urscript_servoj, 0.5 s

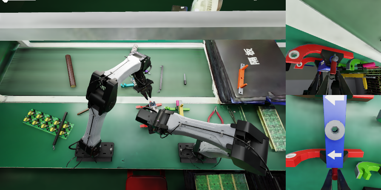R joints 65 85 50 -52 7 52, 121 -59 63, 13 -1 -99, 22 -97 4, 10. L joints -32 133 110 -84 35 -64, 278 -13 78, -51 -35 -78, 60 -80 -4, 19. Camera 3 5 773, 38 2 -92, 1 -100 -2
servoj([1.1412, 1.4836, 0.8706, -0.9127, 0.1241, 0.9030]) # right
rq_move(228) # right
servoj([-0.5520, 2.3286, 1.9175, -1.4696, 0.6037, -1.1123]) # left
rq_move(205) # left

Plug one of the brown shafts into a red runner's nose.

servoj([1.1542, 1.4518, 0.9194, -1.0234, 0.1258, 0.9160]) # right
rq_move(188) # right
